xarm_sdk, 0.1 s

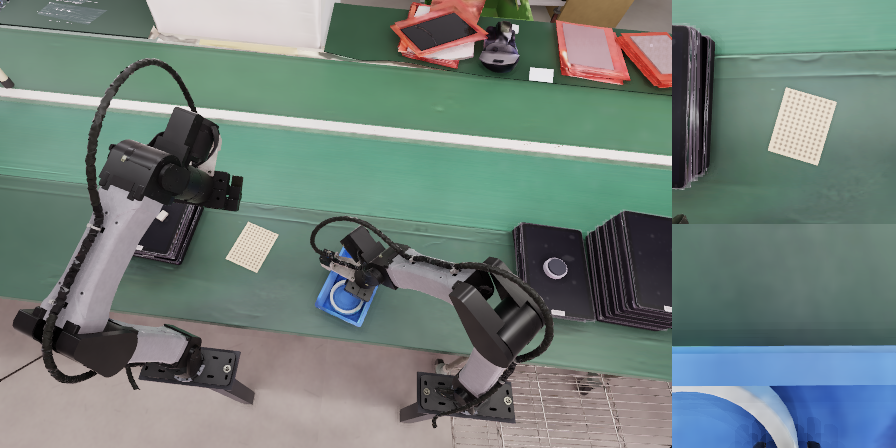R 236 -42 12, 16 27 -95, 94 -33 6, 18. L 277 251 305, 46 1 -89, -2 -100 -2, 93. Camera -120 -15 931, 49 3 -87, 10 -99 2
right.set_servo_cartesian([235.8, -41.9, 11.5, 176.2, -18.0, 72.2])
right.set_gripper_position(162)
left.set_servo_cartesian([277.5, 251.3, 304.9, -178.4, -27.5, -1.9])
left.set_gripper_position(850)

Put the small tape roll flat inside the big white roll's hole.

right.set_servo_cartesian([235.6, -41.7, 15.7, 176.0, -18.0, 72.2])
right.set_gripper_position(225)
left.set_servo_cartesian([277.4, 251.4, 304.9, -178.4, -27.5, -1.9])
